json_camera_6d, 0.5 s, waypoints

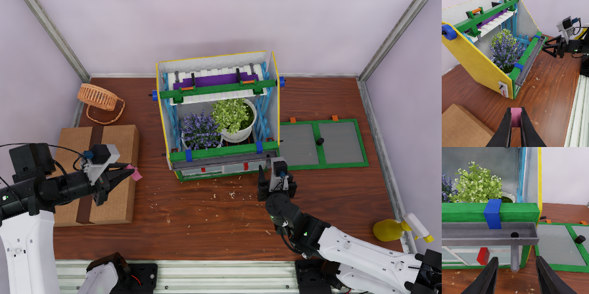R 143 62 771, -10 -74 66, 99 -11 3, 50. L -222 54 630, 74 -24 63, 54 76 -36, 12. Camera 875, -1 -42 -91
{"right": {"position": [0.143, 0.062, 0.771], "rotation": [-0.053, -0.658, -0.751, 0.993, -0.112, 0.029], "gripper": 0.050}, "left": {"position": [-0.222, 0.054, 0.630], "rotation": [0.394, -0.606, -0.691, 0.544, 0.760, -0.356], "gripper": 0.012}}

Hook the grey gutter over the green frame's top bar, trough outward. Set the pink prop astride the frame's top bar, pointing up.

{"right": {"position": [0.139, 0.057, 0.765], "rotation": [-0.038, -0.644, -0.764, 0.992, -0.113, 0.046], "gripper": 0.050}, "left": {"position": [-0.222, 0.054, 0.630], "rotation": [0.394, -0.605, -0.692, 0.544, 0.760, -0.355], "gripper": 0.000}}
